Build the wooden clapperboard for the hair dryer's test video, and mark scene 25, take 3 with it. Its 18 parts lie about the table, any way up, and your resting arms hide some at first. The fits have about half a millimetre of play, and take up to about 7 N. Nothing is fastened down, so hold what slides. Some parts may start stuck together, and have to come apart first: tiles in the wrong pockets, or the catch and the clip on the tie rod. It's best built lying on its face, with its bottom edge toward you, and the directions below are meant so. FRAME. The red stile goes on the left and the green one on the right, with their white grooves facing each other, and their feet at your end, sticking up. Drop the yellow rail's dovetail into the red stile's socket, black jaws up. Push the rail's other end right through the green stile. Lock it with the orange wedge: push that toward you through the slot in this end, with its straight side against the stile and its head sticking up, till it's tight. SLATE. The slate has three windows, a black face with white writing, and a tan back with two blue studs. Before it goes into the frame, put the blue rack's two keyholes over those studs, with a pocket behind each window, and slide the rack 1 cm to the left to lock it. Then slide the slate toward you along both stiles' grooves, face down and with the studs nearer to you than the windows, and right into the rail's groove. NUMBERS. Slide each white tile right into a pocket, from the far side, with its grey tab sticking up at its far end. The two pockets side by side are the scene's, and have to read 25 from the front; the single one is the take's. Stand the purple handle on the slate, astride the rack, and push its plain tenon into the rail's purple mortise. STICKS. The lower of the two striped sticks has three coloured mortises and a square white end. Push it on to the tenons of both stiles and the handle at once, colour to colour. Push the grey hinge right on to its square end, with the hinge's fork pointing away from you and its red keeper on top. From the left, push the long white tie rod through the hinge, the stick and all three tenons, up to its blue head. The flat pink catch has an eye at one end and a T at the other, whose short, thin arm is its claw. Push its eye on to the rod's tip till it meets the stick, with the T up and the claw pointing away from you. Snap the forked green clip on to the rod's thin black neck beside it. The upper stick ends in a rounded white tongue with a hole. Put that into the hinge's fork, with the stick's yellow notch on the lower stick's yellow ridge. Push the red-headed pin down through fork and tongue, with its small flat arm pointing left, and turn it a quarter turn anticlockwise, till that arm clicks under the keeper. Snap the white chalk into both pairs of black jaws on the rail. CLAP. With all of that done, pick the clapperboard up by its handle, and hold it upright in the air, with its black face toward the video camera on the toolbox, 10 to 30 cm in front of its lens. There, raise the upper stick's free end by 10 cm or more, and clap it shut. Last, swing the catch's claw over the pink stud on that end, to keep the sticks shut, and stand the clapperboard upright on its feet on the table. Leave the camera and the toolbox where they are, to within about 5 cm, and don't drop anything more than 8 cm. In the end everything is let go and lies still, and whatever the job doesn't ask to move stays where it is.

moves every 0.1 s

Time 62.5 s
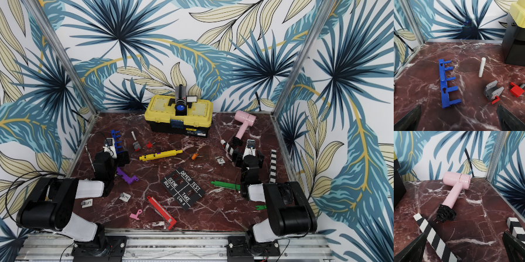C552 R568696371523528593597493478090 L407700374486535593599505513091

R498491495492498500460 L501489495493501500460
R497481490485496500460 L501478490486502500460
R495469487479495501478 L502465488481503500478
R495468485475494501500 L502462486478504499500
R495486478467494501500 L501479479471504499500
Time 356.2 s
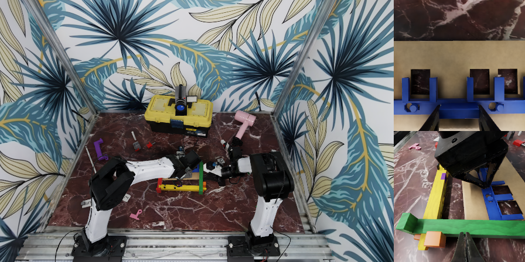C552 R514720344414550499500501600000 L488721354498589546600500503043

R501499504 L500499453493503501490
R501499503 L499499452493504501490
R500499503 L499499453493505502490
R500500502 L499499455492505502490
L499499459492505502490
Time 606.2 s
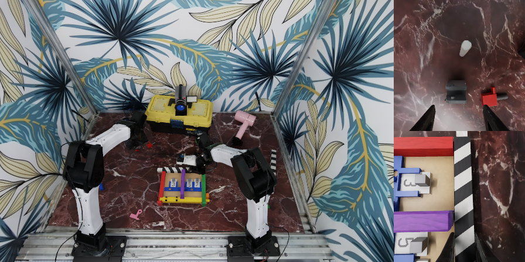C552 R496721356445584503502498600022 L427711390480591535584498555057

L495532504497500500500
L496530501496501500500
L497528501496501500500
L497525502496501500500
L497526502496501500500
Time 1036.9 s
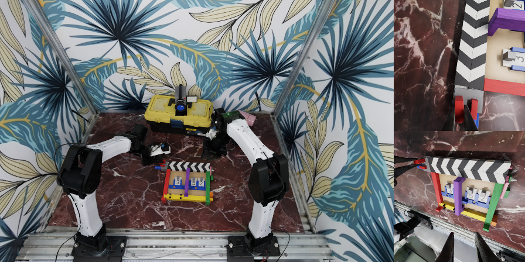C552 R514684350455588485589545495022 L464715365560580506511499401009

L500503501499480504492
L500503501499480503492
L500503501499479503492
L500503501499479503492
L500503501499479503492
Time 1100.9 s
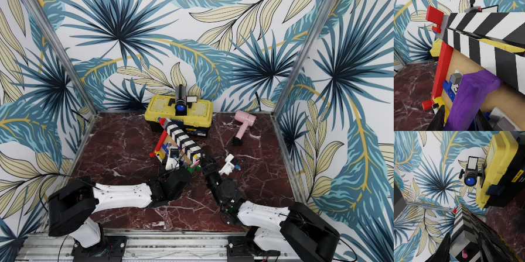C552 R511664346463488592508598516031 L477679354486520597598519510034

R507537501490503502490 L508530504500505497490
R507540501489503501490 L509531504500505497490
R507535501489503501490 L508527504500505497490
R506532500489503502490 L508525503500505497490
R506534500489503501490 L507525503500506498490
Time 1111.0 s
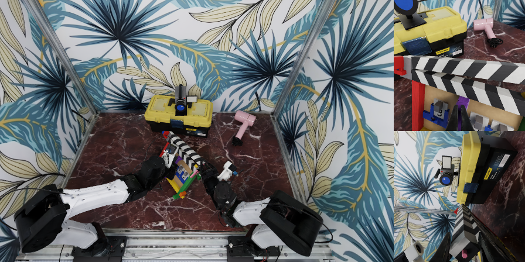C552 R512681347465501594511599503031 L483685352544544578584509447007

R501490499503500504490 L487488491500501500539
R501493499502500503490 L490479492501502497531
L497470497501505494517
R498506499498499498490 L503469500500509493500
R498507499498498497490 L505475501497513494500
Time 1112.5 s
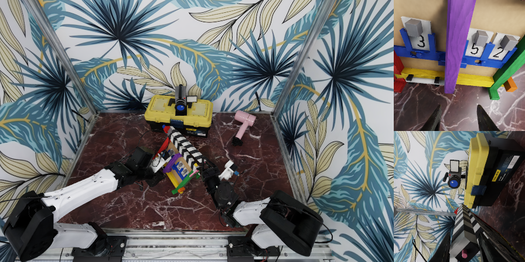C552 R513677347467496594506600507031 L467699341542583538567501425042

R499505499499499497490 L519470516508507490500
R498505499 L520468519509505489500
R498504499 L521467521511504489500
R498504499 L523466521512503488500
R499504499 L523466522513503488500
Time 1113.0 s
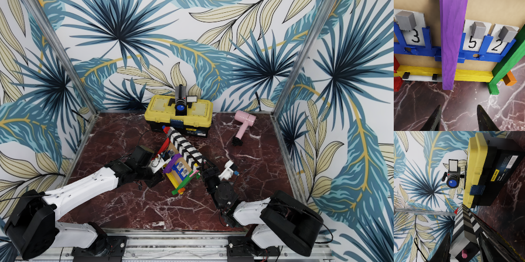C552 R512678347466497594507600506031 L466700339542585533564498423042

R499503499 L523465523513502488500
R500502499 L523465523514502488500
L521468522513502488500
L518475518511501490500
L514480515509501492500
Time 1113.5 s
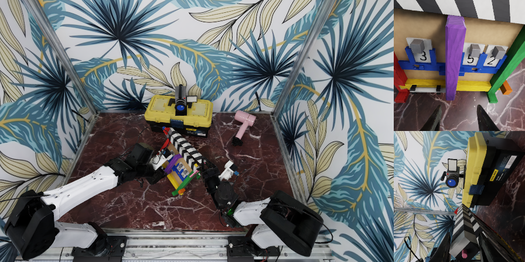C552 R512678347466497594508600506031 L470695342547580536563498422042

L511483513508500494500
L508487510507500495500
L505491506505500497500
L502495504503500498500
L500498501
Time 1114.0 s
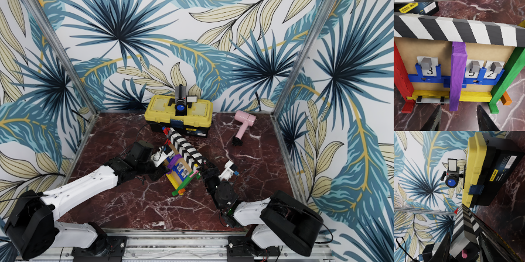C552 R512678347466497594508600506031 L472692345551575541563500422042

hold
L499500498
L498501498
L498503498
L498504498
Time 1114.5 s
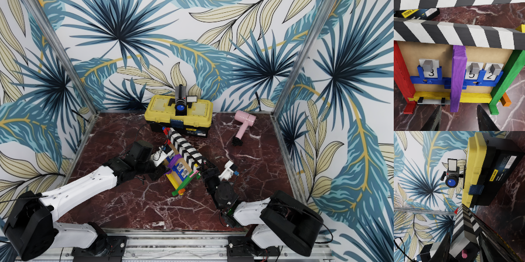C552 R512678347466497594508600506031 L473691346552575542563501422042

L499504498
L499504498
L499504498
L498504498
L503504504504502501500
L507503509510504501500
L510505513510504501494
L512507516509502501494
L510507513506501501500
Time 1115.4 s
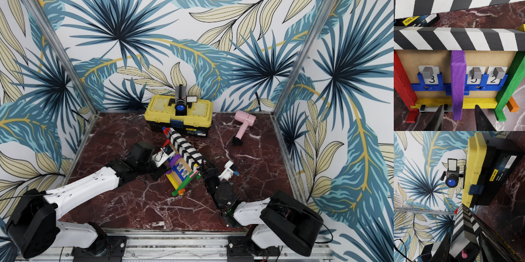C552 R512678347466497594508600506031 L475692348553572545560506420037

L508509511504500501500
L507509510
L507510510
L505509508
L505508507
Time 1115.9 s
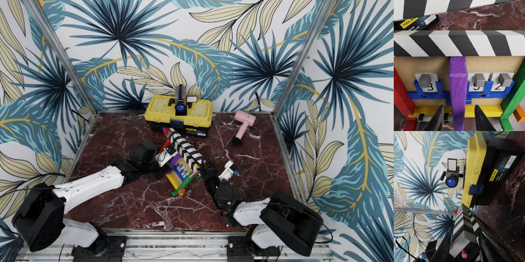C552 R512678347466497594508599506031 L477695350553571546559508420037

L505508508
L506510509
L506510509
L505507507
L504503506
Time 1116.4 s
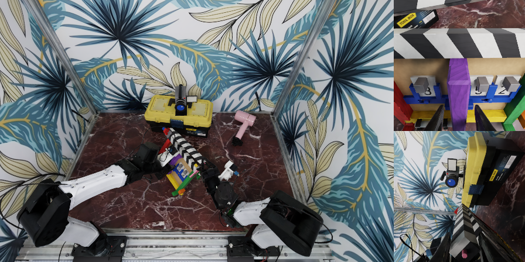C552 R512678347466497594508599506031 L478697351553571546559508420037

L503502505
L503502505
L503502505
L502503505
L502502504
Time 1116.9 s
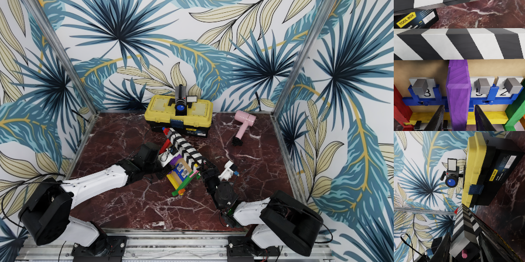C552 R512678347466497594508599506031 L478698351552571546559509420037

L502499504
L502497503
L502497502
L501497502
L501497502
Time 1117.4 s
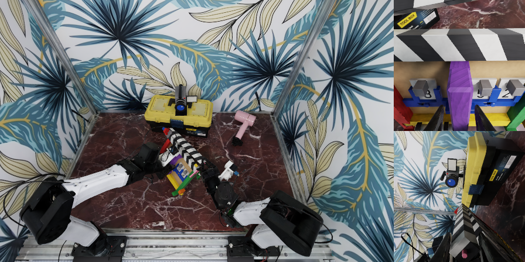C552 R512678347466497594508599506031 L478698352552571547559510420037

L501498501
hold
hold
hold
L500500500499500500471
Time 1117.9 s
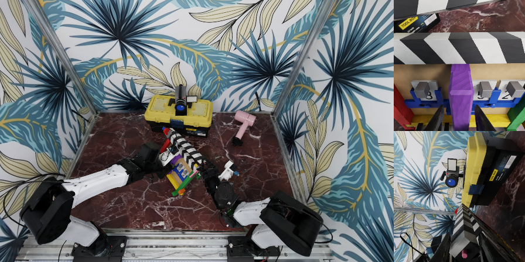C552 R512678347466497594508599506031 L479698352552571548559510420029

L500500499499500500471
L500500499499500500486
L499500500500499500493
L498500500500499500493
L499500500500499500493
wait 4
R500501500499500501490
R500503500498501502490 L499499500
R500505499497501502490 L499498500
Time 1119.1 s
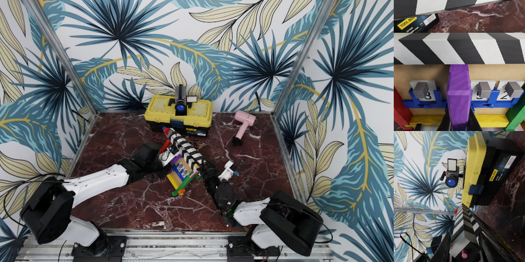C552 R512678347466498594508600506031 L479698352553571547559509420016

R500506499497501503490 L499498500
R501506499497501502514 L499497500
R501505499497501502513 L499496500
R502505497496501500512 L499496500
R505512497492501495500 L503491503503501498490
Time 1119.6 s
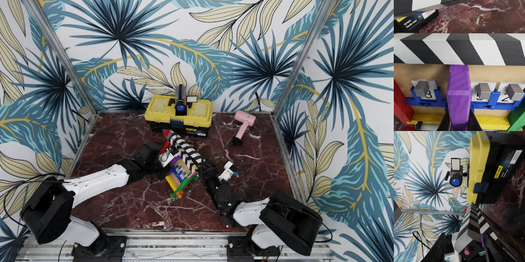C552 R512676346466494594501600507043 L478699351551573545560507421016

R509516495488501492500 L503490504504501498490
R510519492485501490500 L504489505504501498490
R511522489481501488500 L502488508505500498490
R511525487479501487500 L501488510506499499490
R514527487478501485500 L500488511506499499490
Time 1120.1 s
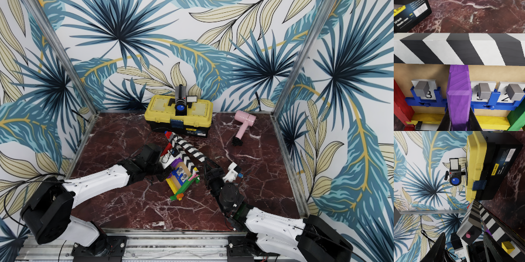C552 R515671341463501593499600498043 L479700349552574542558505419016

R516533489478501483500 L501487511506499498490
R517541490477502481500 L501487510506500498490
R515546492479502480500 L502488510506500498490
R514544493481502481500 L503488509506500498490
R514538493483501483500 L504488508506501498490
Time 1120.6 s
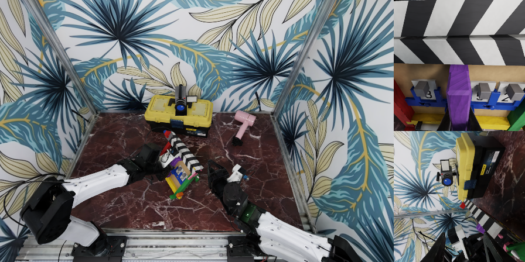C552 R518672338463514592504599486043 L478699350551574544559506420016

R515531493485501484500 L504489506505501498490
R515526493486502486500 L504490504504501498490
R516526492486502486500 L504492502502501498490
R516528493486503486500 L504494500
R515528495488503486500 L504495498500501497490
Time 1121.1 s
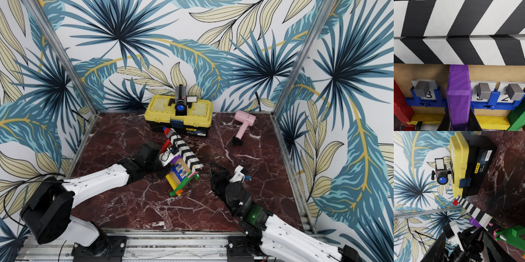C552 R519672335461521590506598480043 L478698352550572548559511420016

R513528497490503487500 L504496497499501497490
R512527498491503487500 L504497497499501497490
R511524499492503488500 L504497497498501497490
R511523499492503489500 L504498497498501498490
R510521499493503490500 L503499497
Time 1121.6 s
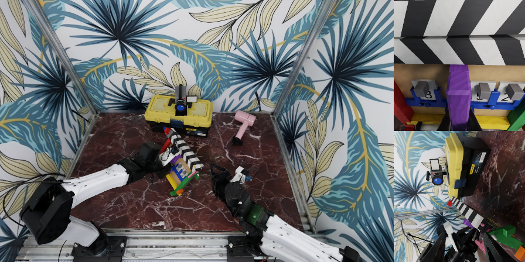C552 R520674335463525589509597477043 L478697352551572547559511420016

R509518499494502491500 L502499498
R507516499495502492500 L501500498
R506513499496502494500
R504509499497501495500
R502506499498501497500
